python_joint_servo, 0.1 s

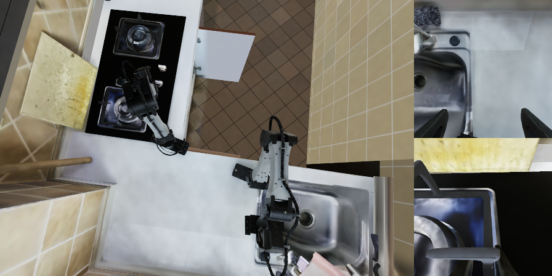R joints -139 105 35 19 -52 -44, -166 -554 36, 24 -84 -48, -96 -27 -1, 25. L joints 15 51 58 -67 0 0, 201 285 214, 47 14 -87, 27 -96 0, 83. Camera 53 3 1070, -14 -6 -99, -38 92 0
right.servo_j([-2.419, 1.840, 0.611, 0.331, -0.907, -0.776])
right.gripper.move(0.025)
left.servo_j([0.265, 0.885, 1.005, -1.175, -0.002, -0.003])
left.gripper.move(0.083)

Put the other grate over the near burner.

right.servo_j([-2.421, 1.821, 0.611, 0.297, -0.872, -0.789])
left.gripper.move(0.084)
